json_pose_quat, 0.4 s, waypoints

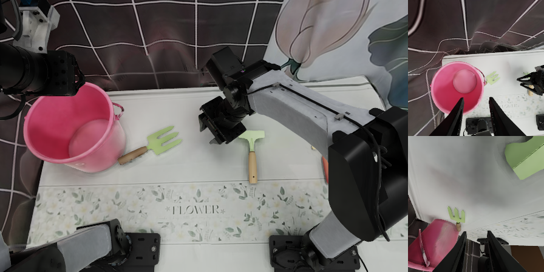R 267 15 83, -6 42 -90, -76 -60 -23, 37. L 278 265 305, 48 -3 -88, -2 -100 2, 44. Camera -3 0 700, 40 4 -92, 2 -100 -4
{"right": {"position": [0.267, 0.015, 0.083], "rotation": [0.184, -0.888, 0.404, 0.117], "gripper": 0.037}, "left": {"position": [0.278, 0.265, 0.305], "rotation": [0.012, 0.969, -0.009, 0.246], "gripper": 0.044}}

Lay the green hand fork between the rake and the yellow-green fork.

{"right": {"position": [0.279, 0.156, 0.083], "rotation": [0.114, -0.844, 0.488, 0.190]}, "left": {"position": [0.280, 0.266, 0.309], "rotation": [0.013, 0.966, -0.007, 0.259]}}
